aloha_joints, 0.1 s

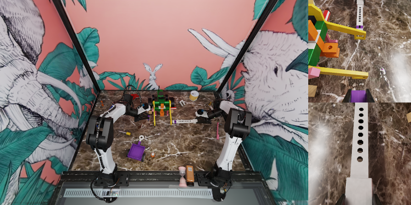R joints -13 126 92 -71 -44 -113, 381 -276 53, -2 72 -70, 100 4 2, 30. L joints -10 107 76 -40 55 67, 365 101 129, 4 -84 -54, -100 -5 1, 15. Camera -118 71 880, 63 -2 -77, 0 -100 2
[-0.168, 1.870, 1.326, -0.699, 0.955, 1.173, 0.17, -0.232, 2.196, 1.608, -1.236, -0.761, -1.968, 0.33]

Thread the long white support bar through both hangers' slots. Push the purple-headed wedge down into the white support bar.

[-0.172, 1.824, 1.299, -0.660, 0.999, 1.155, 0.00, -0.232, 2.196, 1.608, -1.236, -0.761, -1.968, 0.00]
